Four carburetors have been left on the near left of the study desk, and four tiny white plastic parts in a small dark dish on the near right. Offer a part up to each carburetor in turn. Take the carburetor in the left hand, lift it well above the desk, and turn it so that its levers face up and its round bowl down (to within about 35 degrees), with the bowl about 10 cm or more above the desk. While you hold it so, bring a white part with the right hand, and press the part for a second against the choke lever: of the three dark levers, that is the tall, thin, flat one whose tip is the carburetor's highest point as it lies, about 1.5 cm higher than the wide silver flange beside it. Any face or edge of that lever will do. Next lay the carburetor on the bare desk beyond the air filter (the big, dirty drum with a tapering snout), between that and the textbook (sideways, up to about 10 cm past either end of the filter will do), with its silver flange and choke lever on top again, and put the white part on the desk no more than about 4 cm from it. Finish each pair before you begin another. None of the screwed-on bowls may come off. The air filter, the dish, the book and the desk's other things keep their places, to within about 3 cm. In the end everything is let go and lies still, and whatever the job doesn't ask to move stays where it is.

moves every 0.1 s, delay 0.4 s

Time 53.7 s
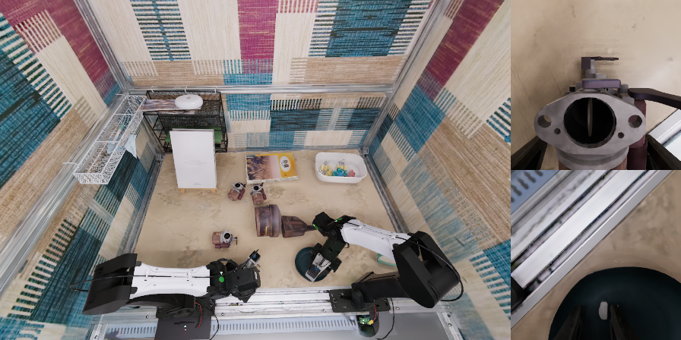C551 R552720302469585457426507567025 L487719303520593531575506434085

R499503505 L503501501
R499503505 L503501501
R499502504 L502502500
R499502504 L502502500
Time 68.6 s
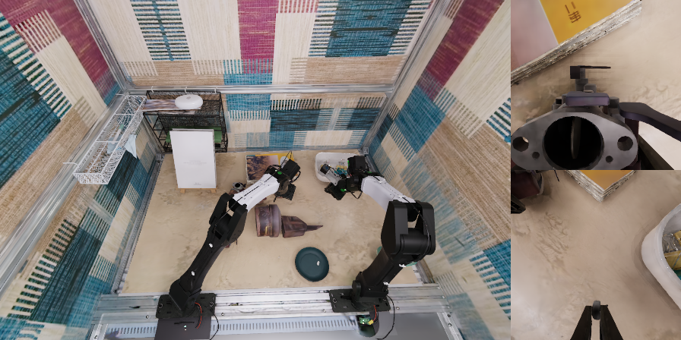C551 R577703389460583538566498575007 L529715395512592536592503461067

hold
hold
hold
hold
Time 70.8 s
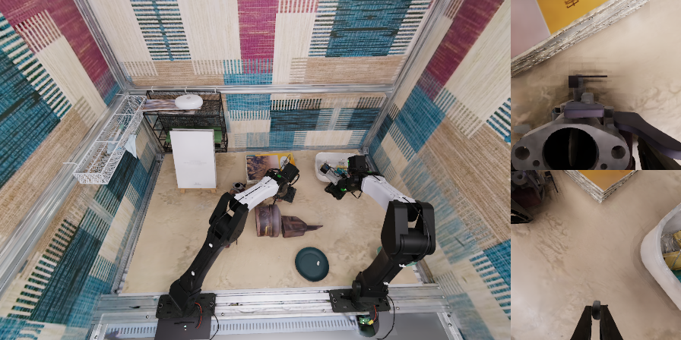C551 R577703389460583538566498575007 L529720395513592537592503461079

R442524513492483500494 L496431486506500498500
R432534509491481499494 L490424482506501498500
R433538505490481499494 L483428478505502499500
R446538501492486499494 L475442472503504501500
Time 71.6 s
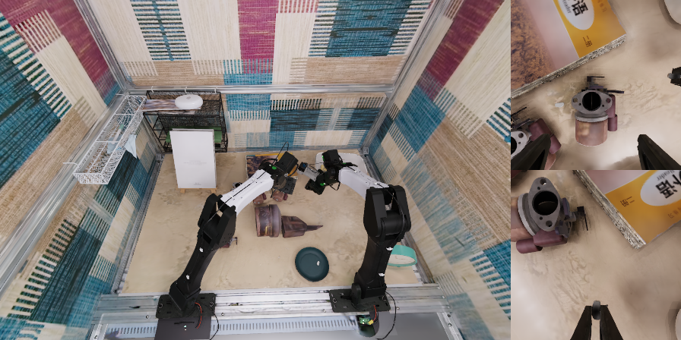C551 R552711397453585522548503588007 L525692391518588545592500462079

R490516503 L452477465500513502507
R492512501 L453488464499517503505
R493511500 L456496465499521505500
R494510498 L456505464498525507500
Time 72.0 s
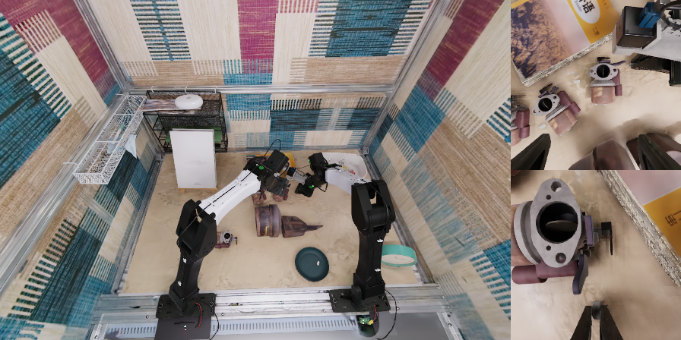C551 R545719397453586517543506590007 L512681381519588544590502456082

R494510498 L457511463497529508500
R494510497498499499514 L459515462495532509500
R494509497498499499511 L460518459494535509500
R496503498498500500509 L462520456493539508500
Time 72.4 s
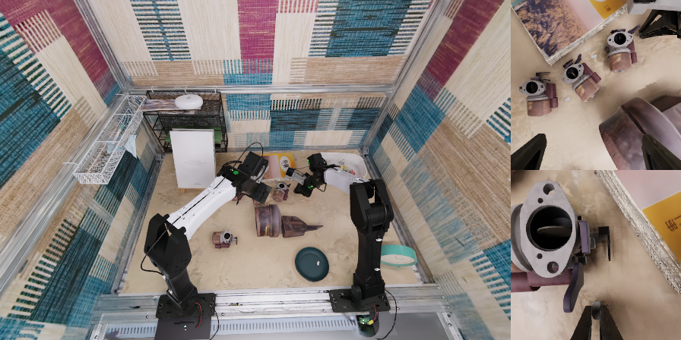C551 R545719398452586518543505590007 L495679372521589541583506445086

R499495499 L463522452492541507500
R505475500501501501500 L468520450492542503500
R508459499501501502500 L472519448492543500500
R510434487500503503500 L477519446493543497500
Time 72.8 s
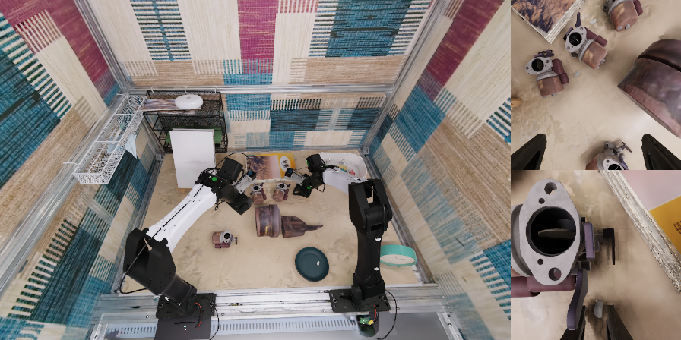C551 R543721397452586516542506591018 L480684363523592532565510425086

R509409476501505503500 L481519444494543494500
R504401454499511501500 L489522449495538491500
R499407436496516499500 L495524455496532490500
R500430417492522496500 L503523468497523491500
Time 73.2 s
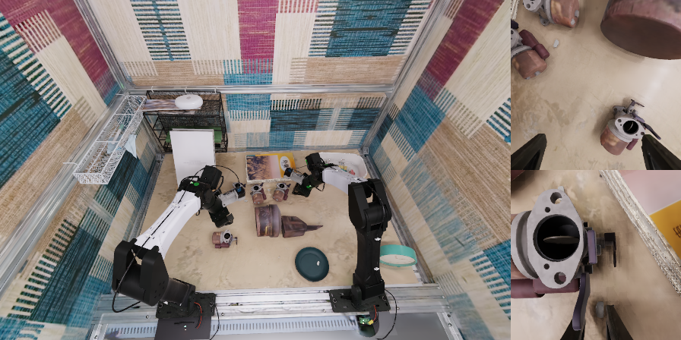C551 R543716397452587515542507590018 L468690352527595518536507407086

R502453404488525493500 L507521478498515493500
R516473400488531491500 L509514488499510494500
R527480404490536491500 L508510491499506494500
R539493406492543492500 L508505492498504495500
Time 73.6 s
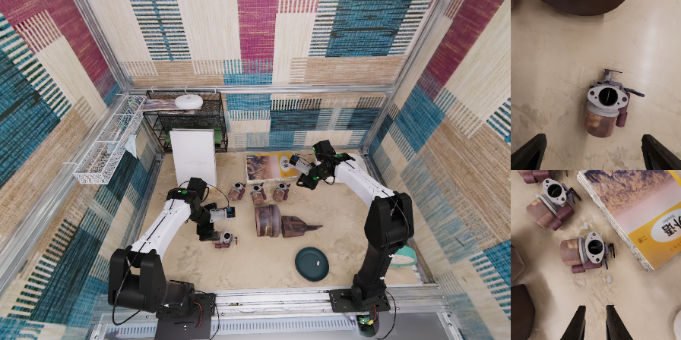C551 R541683384452584525551504586018 L463699340534594504509502400086

R546501410494549494500 L507503490496503495500
R548520422494554495500 L506501489496503495500
R547532436495558495500 L506501488495503496500
R539544455496560494500 L506501488495502496500
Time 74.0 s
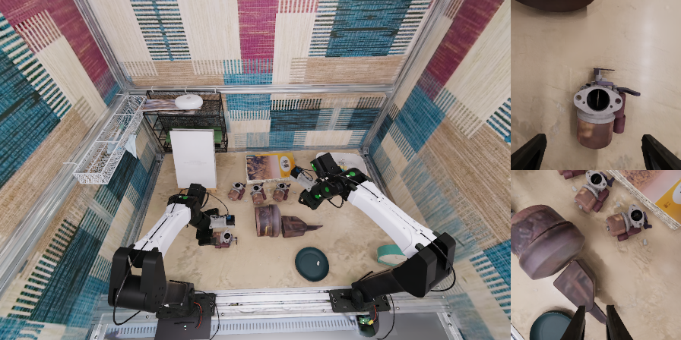C551 R542673352462588528571508570018 L464703340536593506503505400086

R532549467498561493500 L506502487494502496500
R526551477504561493500 L505502488494502497500
R522551481510559493500 L503501490495501498500
R521550487516552495500 L502501493497501499500
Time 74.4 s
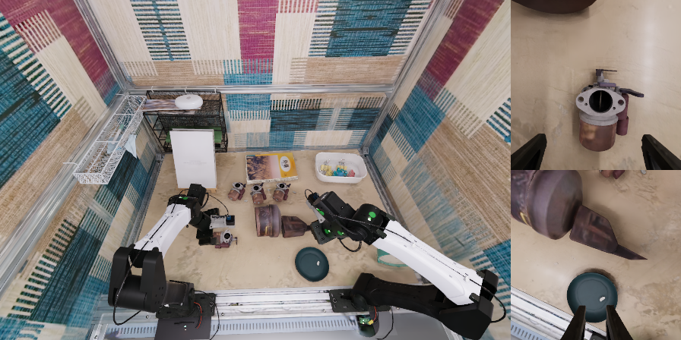C551 R551681327479592533594510534018 L464703340537593507502506400086

R519548493521546498500 L501501496
R516541502520533501500 L500501498
R512536508516522503500
R508524511513513504500
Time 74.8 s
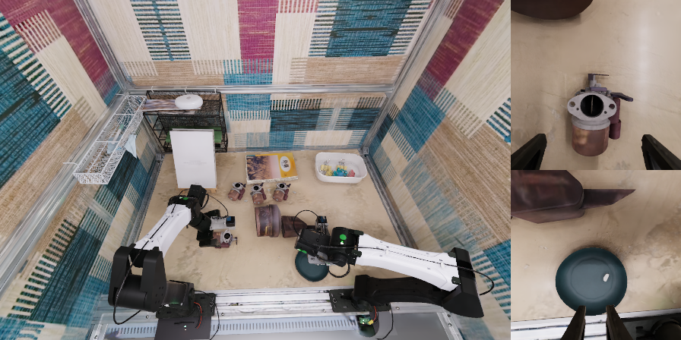C551 R554697317503594535600500492018 L465703338539592503501503400086

R506517511510507503500
R506507510509503501500
R508502509507502499500
R510499509507501497500
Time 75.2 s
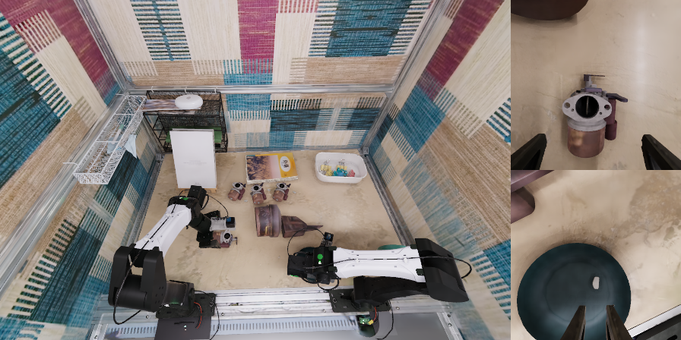C551 R559713313517589542592500461018 L465703337540592502501502400086

R512498508506500496500
R513498508506500495500
R514498507506500494500
R513498506505500495500
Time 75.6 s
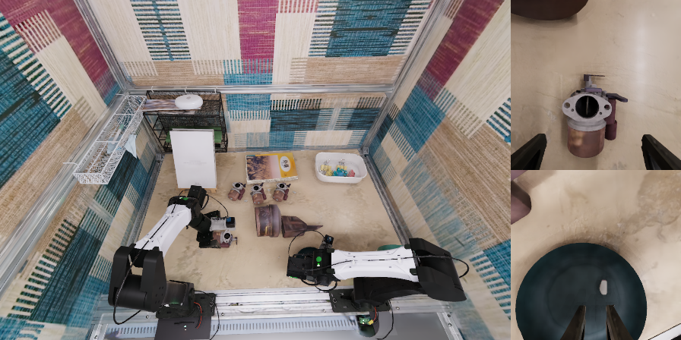C551 R557715314514589543591506458018 L465703337540592502501502400086

R510498504504500496500
R507498503502500497500
R504498501
R502499500
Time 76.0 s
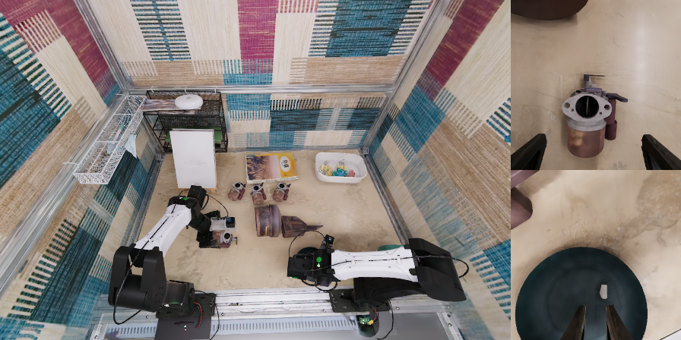C551 R558715315516587546591506459018 L465703337540592502501502400086

hold
hold
hold
hold
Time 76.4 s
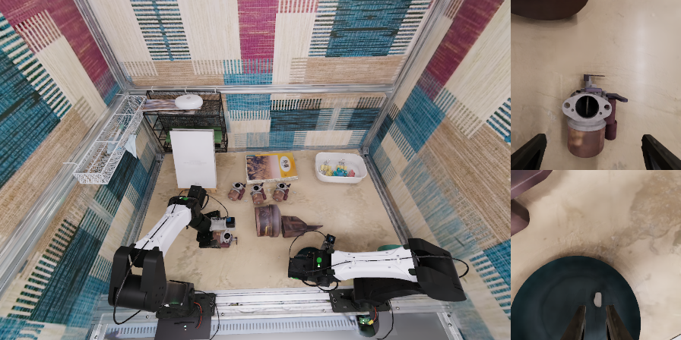C551 R560715316518586548591504459018 L465703337540592502501502400086

hold
R499504499499499501508 L500509501500502500500
R498509499499498501508 L500518502500505500500
R498513499499497501500 L500529502500506500500
R495515499499496501500 L500534503500506500500
R493514500499497501500 L500532504502504499500
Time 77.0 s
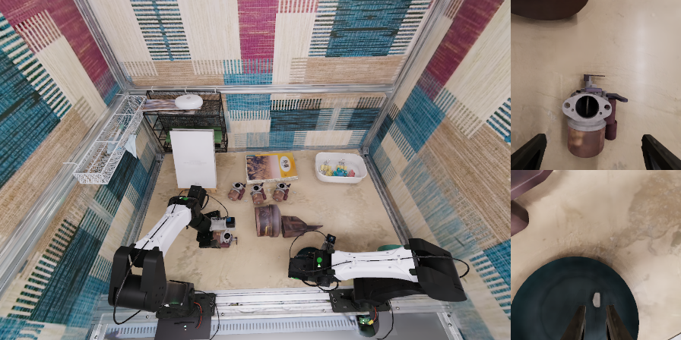C551 R560715316518586548591504459021 L465703338540592502500502400086

R493513500499497501500 L501529506503502499500
R493510500 L501521507504501499500
R494509499 L501515508504500499500
R494507499 L501509507504500499500
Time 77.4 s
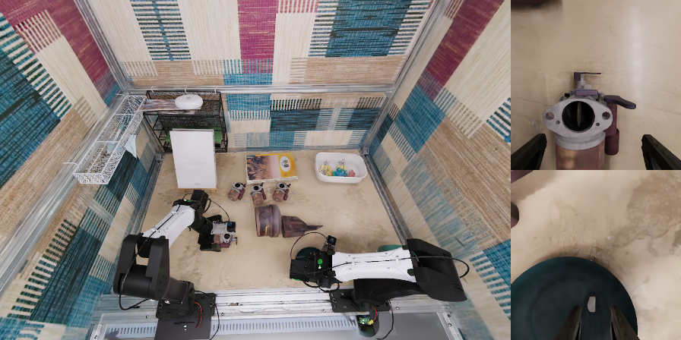C551 R561718316518586548591503460025 L465714336539592496495498400086

R495507498 L501505505
R495506498 L500503503
R496505498 L500502501
R496504498
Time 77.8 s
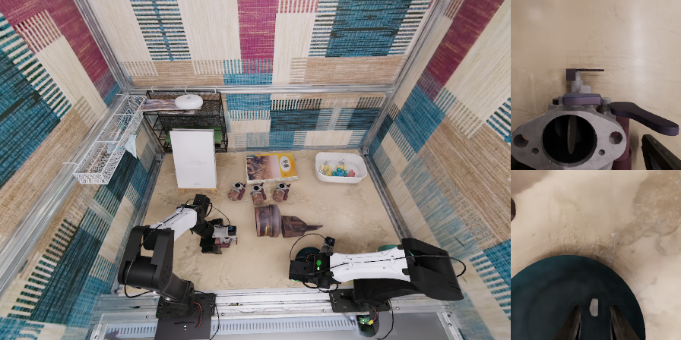C551 R561720316517586548592504460025 L465720337540592498494500400086

R496504498
R496504498
R497503499
R498502499499499500475 L500500499499500500464
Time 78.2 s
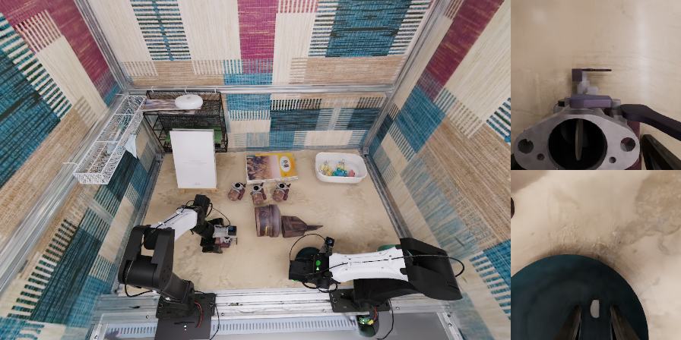C551 R561721316517586549592504460025 L466720338540592500494502400086

R498501499499499500475 L500500500499500500464
R500501498499500500492 L500500500499500500481
R500501498499500500495 L500500500500500500484
R500501498499500500495 L500500500500500500484
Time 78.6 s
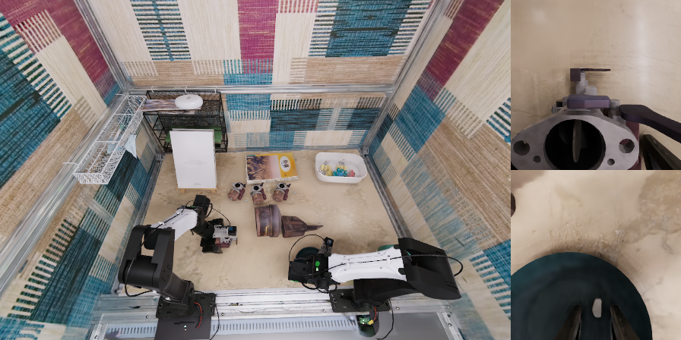C551 R560721316516586549592505461009 L466721338540592499494502400070

R500501499499500500495 L500500500500500500484
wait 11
R497497499499498500495 L499488503500497497490
R495493500499497500495 L498476506500493494490
R489483501498493500495 L496453509501487488490
R484473502497490501495 L498431514504483482490
R481459504498486501495 L500408513507480476490
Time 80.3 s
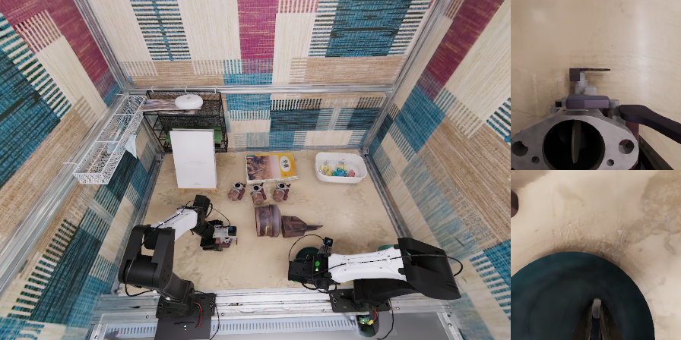C551 R560721316516586549592504462007 L465721338540592499494502400067

R482450506500483501495 L501397506507478473490
R488445506500481499495 L504395500509477471490
R493444505500479498495 L506396497512476471490
R498443504500478497495 L512423509516481478490
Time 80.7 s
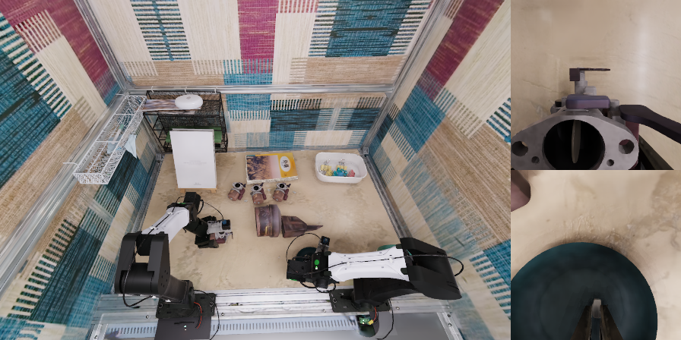C551 R555717315511589545595504469007 L460707341547588508511503401067

R501443503500478497495 L515448523518485485490
R503443502500477497495 L518474536518490491490
R503443502500477497495 L518489544519492495490
R503444502499476498495 L519492547522492497490
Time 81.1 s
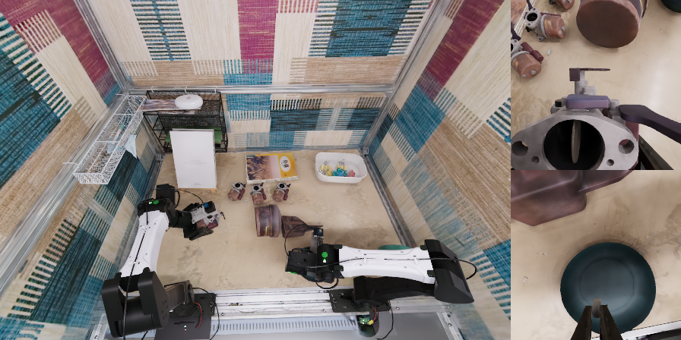C551 R548702315499590543599507489007 L456680342558574532537511408067

R501444502499475499495 L517490551525491499490
R496446502498473500495 L519485552527491498490
R492447502497471502495 L520480552529491497490
R483452505497470503495 L524475549530490495490
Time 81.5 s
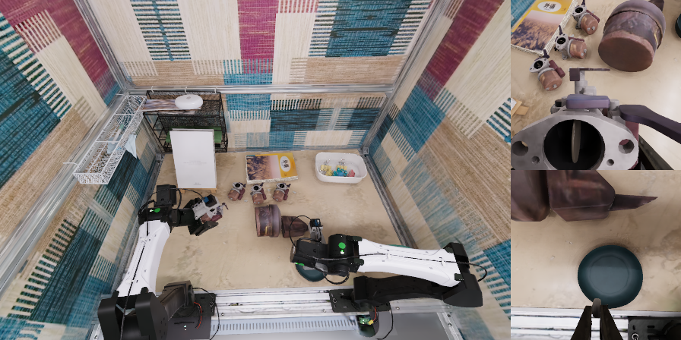C551 R545686315489592539599507512007 L461681349559569542545516412067

R477457507497470504495 L525471546531490493490
R469464511497471505495 L528464540532490489490
R465468514498472507495 L528459537533490487490
R463471519499474509495 L529452530533489483490
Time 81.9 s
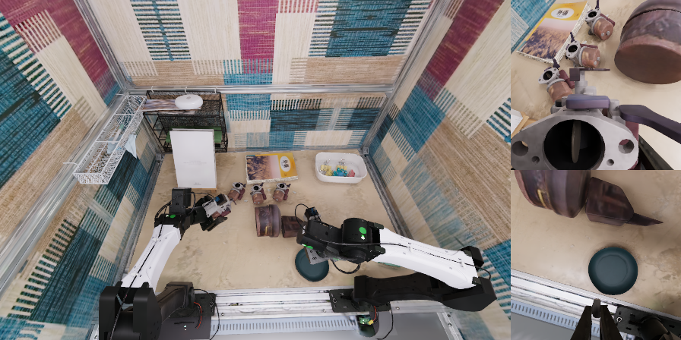C551 R541670315478593529593511536007 L468687357556563553548527417067

R461472521500475511495 L529445526533489480490
R461471525502477513495 L528438518533490476490
R460470527504478514495 L526432513533490473490
R460470530506479515495 L523427505532490469490
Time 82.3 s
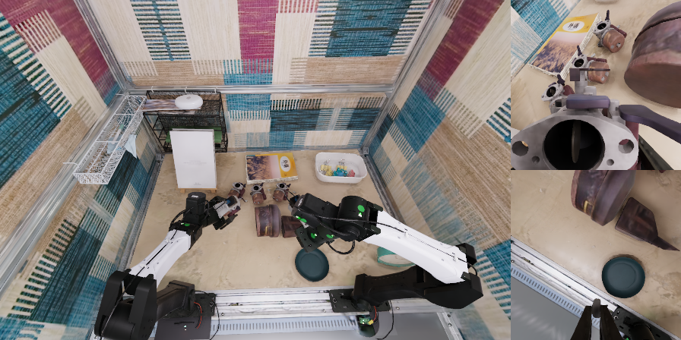C551 R530662319468593515580518557007 L477690361555553564554536424067

R460471532507480515495 L520423498532491466490
R460474533508483515495 L514421494530492465490
R459476534508485514495 L508420492528492465490
R463480529507490511495 L503421492525493467490
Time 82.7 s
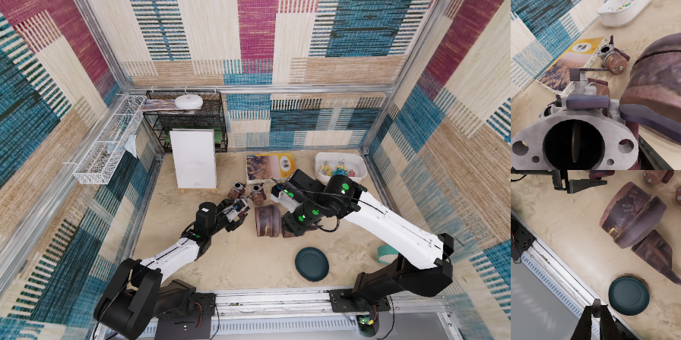C551 R518657327458590505565526571007 L486689360558536573562538432067

R468482524506493509495 L499424492523494469490
R476486518505497506495 L496431494521494473490
R482487514505499505495 L495439495518495477490
R488489510504500504495 L495445497516496481490
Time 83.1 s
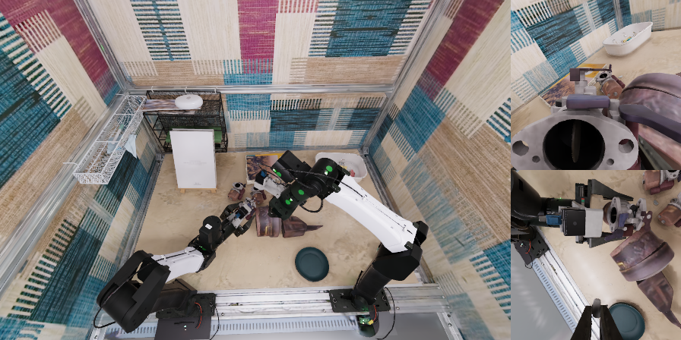C551 R506653337449586500551530581007 L491684355561516578571533438067

R492490508504501503495 L494449498515496483490
R496489507503501503495 L495452499514497485490
R497489506503501503495 L495455498514497486490
R498489505503501503495 L496456498513498487490
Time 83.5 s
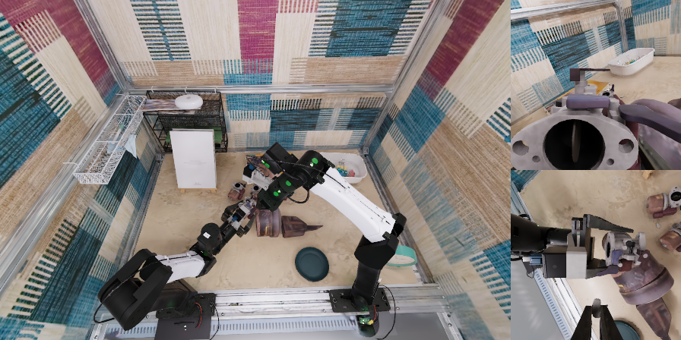C551 R499653341446584500547530583007 L491678354560505580576528441067

R499490504503501503495 L496457498513498487490
R499490505504501503495 L496459498513498488490
R499489505504501503495 L497462498512498489490
R499490505504501503495 L497467498511499491490
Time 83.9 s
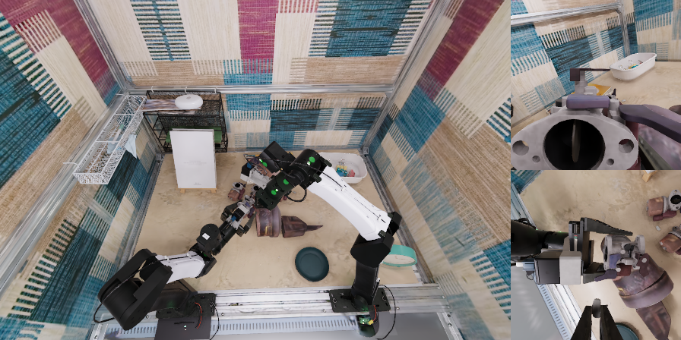C551 R498653341446584500547530583007 L491677354559502581577527443067

R499491504503501503495 L498474498509500493490
R500495504 L498481499506500495490
R500496503 L499489500504500498490
R500496502 L500495500
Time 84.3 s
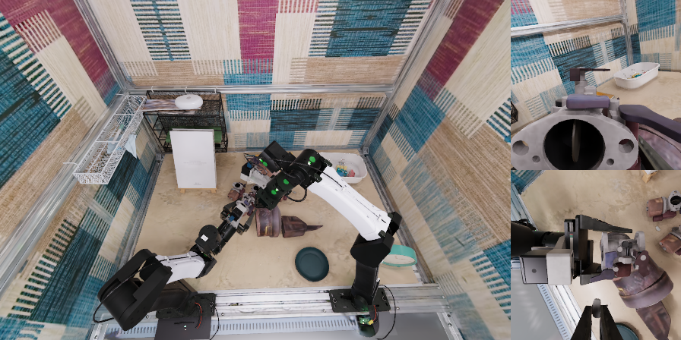C551 R498651342445584501547530583007 L490671353558494582580525446067

R500497501
R501497500 L501501501
R501498500 L501502501
R502498500 L501502501
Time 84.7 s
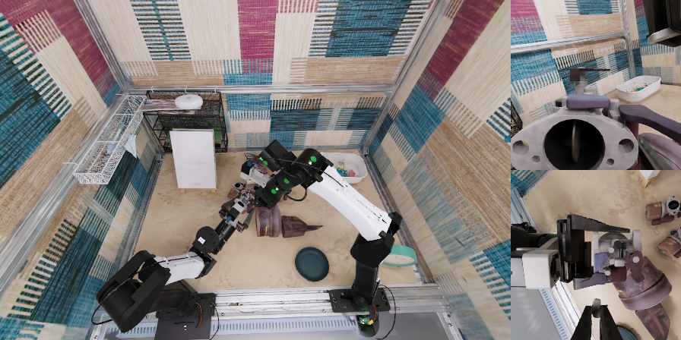C551 R497651342444583501547530583007 L489666353557486581581525447067

R502498500 L501502501
R502498499 L501502501
R502498499 L501501501
R501499499 L501501501
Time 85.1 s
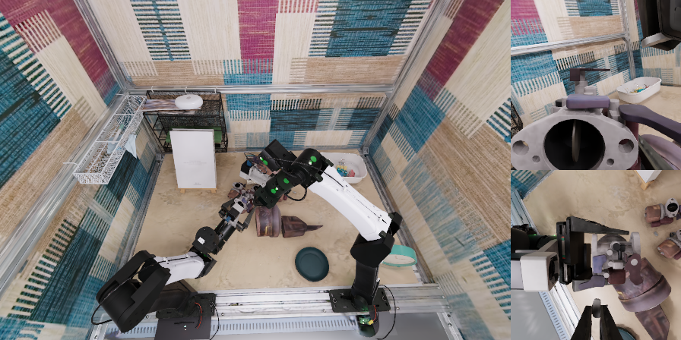C551 R497651342444583502547530583007 L489666353557486581581525447067

L501502501
L501502501
L500502501
L500502501
L500502501
L501502500
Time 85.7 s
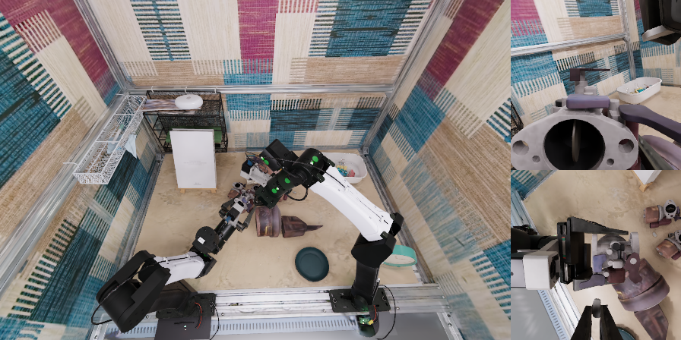C551 R497650342443582503547529584007 L489666353557486581581525447067

hold
hold
R498507501499500498495
R496513502498500497495
R494518502497500495495
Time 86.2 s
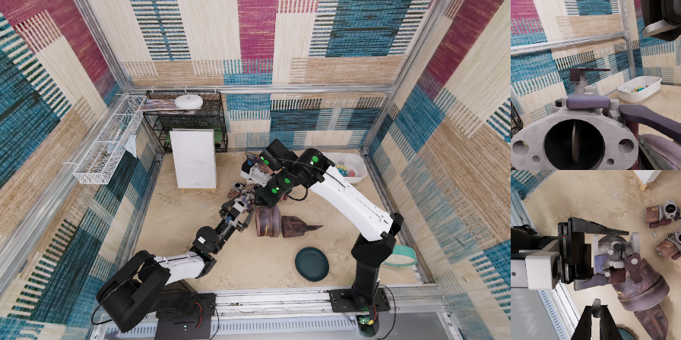C551 R497650342443582503547529584007 L490667353557487581581525447067

R492524502496499494495
R491527502495499494495
R491527501495499494495
R492523500495499495495
R492520499496499495495
R493518499497499496495
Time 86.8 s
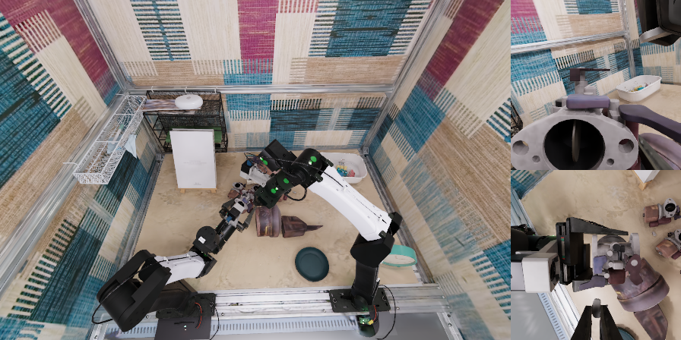C551 R497652343445584502547529583007 L490667353557487581581525447067

R494515498497499496495
R494513498497499497495
R494512498497499497495
R494512498497499497494
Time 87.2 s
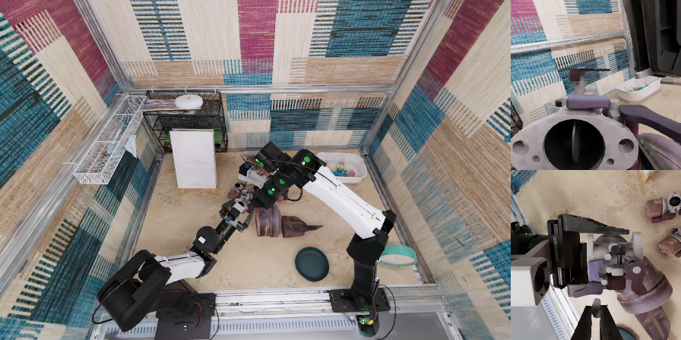C551 R496655344447585500548530583007 L490667353557487581581525447067

R494512498497499497495
R495509497498499498495
R498504498
R498502497 L500497499
R499501497 L500497499
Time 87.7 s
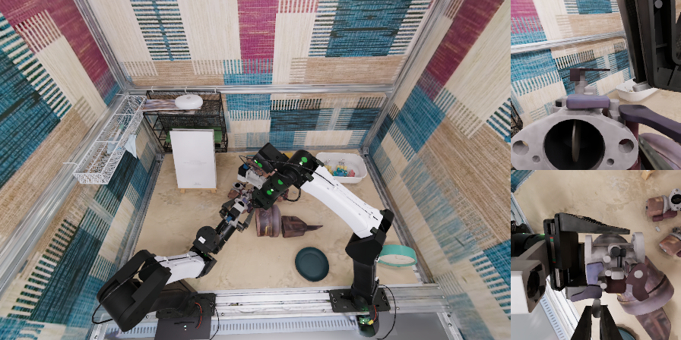C551 R495658344449586499548530582007 L490667353557487581581525447067

R499501497 L499497499
R499501497 L499497499
R499501497 L500497499
R499501497 L500497499
R499501498 L500497499
R499501498 L499497499
R499501498 L500497499
R499501498 L500498499
R499501498 L500498499
R499501498 L500498499
R499501498 L500498500
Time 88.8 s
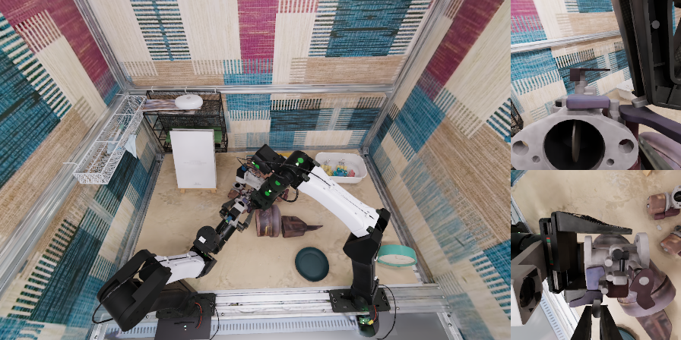C551 R495658344450586499548529582007 L490668353557488581581526447067

R499501498 L500498499
R499501498 L500498499
R508494496 L500498499
R517487493 L500498499
R538482500502503500495 L506498505498501500490
R558478507504506501495 L512499512496501500490
R579481521509511501495 L525501527490500502490
R590482536516516502495 L537510538483501504490
R591491540520517502495 L553528548473501510490
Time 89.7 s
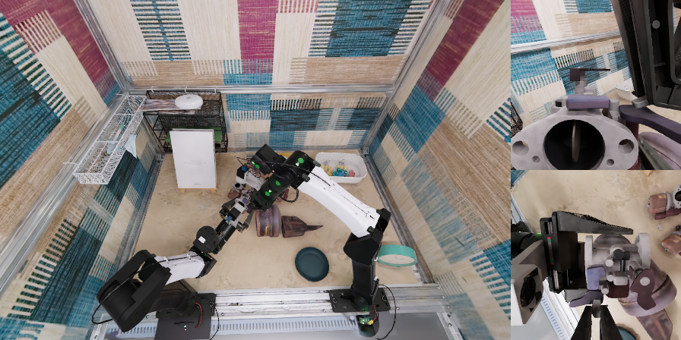C551 R496658342449586497548531582007 L490667353558488580580526446067

R586498540524517501495 L561544553466501514490
R582509540525516498495 L563553551462501517490
R580516541525516496495 L562558545460500519490
R578523541525515495495 L557563536460499521490
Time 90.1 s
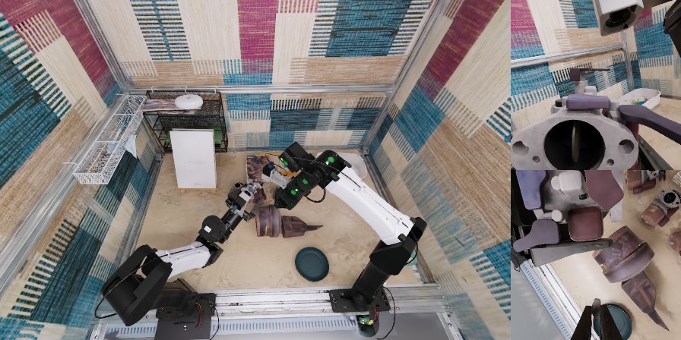C551 R522658346450587506559529576007 L500656362560485579580522444067

R576528541525513494495 L554565528460498522490
R574532539524511493495 L548568519460497523490
R571532537524509493495 L542570513461497525490
R569533532523507492495 L534573504462496526490
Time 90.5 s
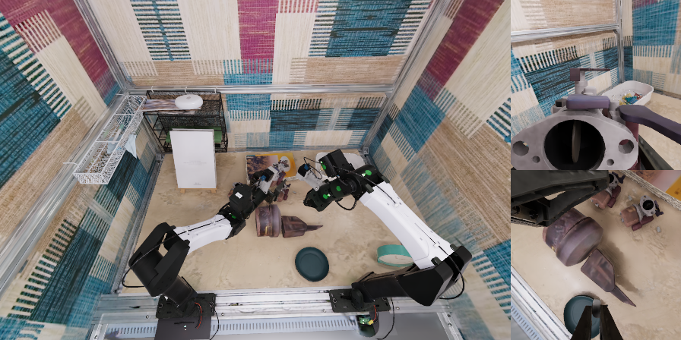C551 R544666352454586522570520568007 L520657377563505577576515437067

R568533528523505492495 L528575497463496527490
R562527522522503492495 L521581490464495529490
R556521517522502491495 L515584485465495530490
R545510514521501491495 L505599486466495532490
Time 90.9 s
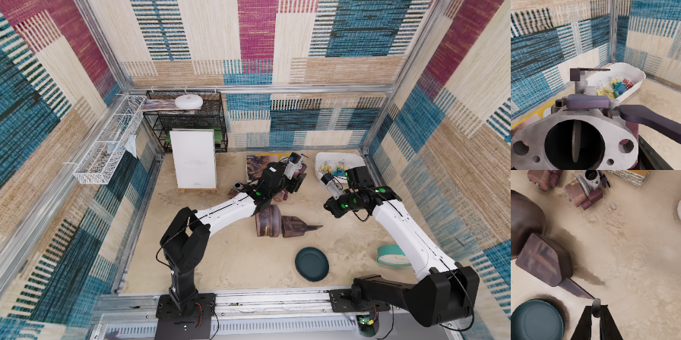C551 R570687358464585538581509558007 L543662387562536570573505432067

R538504512519501491495 L497612488466496533490
R530496512516501492495 L486618489470496531490
R525493511514501492495 L479617487472496529490
R519488511511501493495 L474601483477497525490
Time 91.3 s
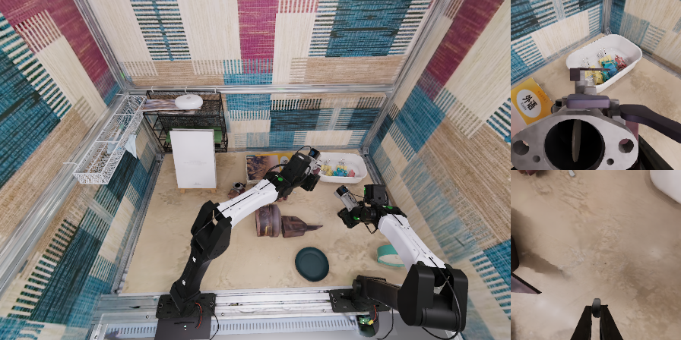C551 R586703357469583547584501554007 L556673388555560558573500432067

R516486510510501494495 L477579485483498519490
R514485510508502495495 L480556486488498515490
R514486508507502496495 L482543489490498512490
R514487507506503496495 L482540490491498511490
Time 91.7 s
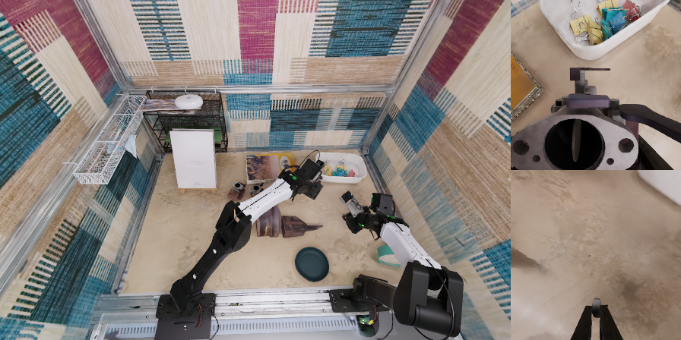C551 R591706358471580553584494554007 L558700389540580544574500433067

R514488506506503496495 L483539489491498511490
R511489506505502496495 L483537490491498511490
R508492505504501497495 L482537490491498511490
R505496504502501498495 L483537490491498511490
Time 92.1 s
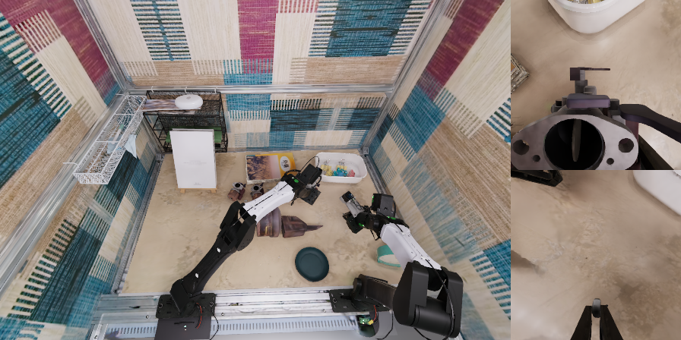C551 R591706358471579555583492555007 L558706388537583542574501433067

R504497503 L483535490492498511490
R503497502 L483531490492498510490
R502498502 L485522491494499509490
R502498501 L488511493496499506490
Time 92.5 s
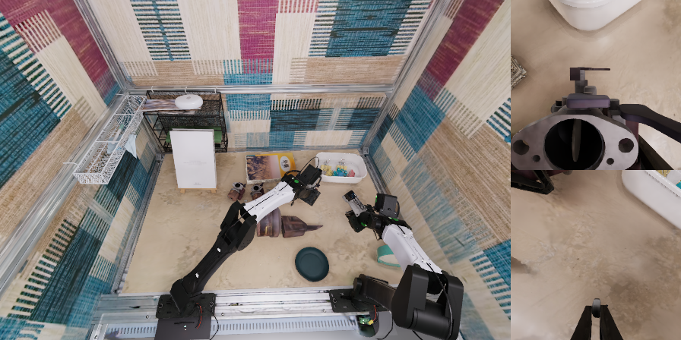C551 R593703359474577558584488553007 L557708388536584541574500433067

R502498501 L491504496498499504490
R501498501 L494502498
L496501499
L497500500
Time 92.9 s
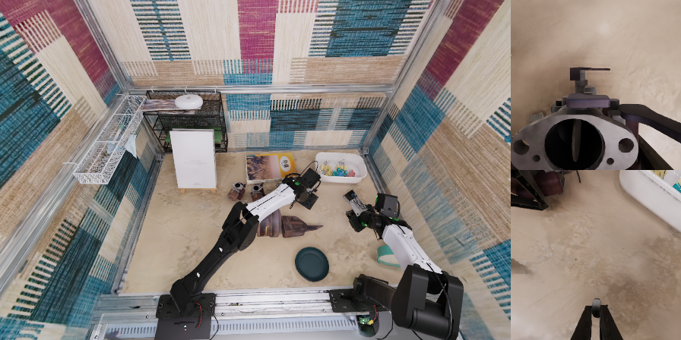C551 R594703360474577559584487553007 L555715385531588536574501433067

L498499500
hold
hold
hold
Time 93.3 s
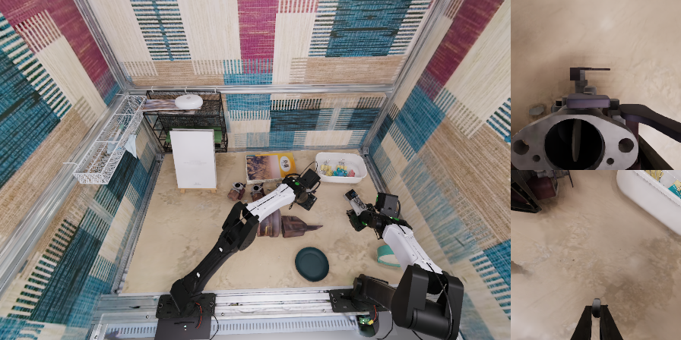C551 R594703360475577559584487553007 L554715385529589535575502434067

L500498500
L500497501
L500496501
L501495501
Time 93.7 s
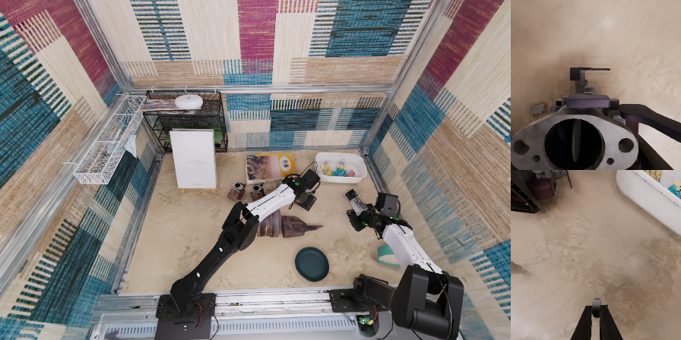C551 R594703360475577559584487552007 L553716385528589535575503434067

L501495501
L501499501500500500490
L502503501
L502507501499500501490
